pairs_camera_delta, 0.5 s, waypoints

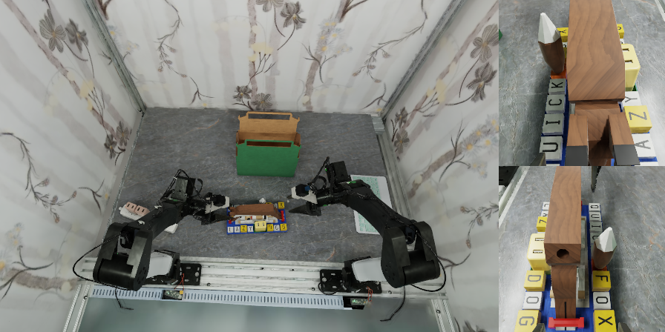R 148 132 910, -86 27 44, -3 -88 47, 46. L -76 163 940, 89 19 42, 1 90 -44, 45. Camera 974, 0 -50 -86

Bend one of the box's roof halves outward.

R: position x=+6 y=+18 z=+5 rotation rx=-2.9 ry=+0.6 rz=-1.2 grip=-1 | L: position x=-21 y=+6 z=-16 rotation rx=-3.6 ry=+2.0 rz=+0.4 grip=+1
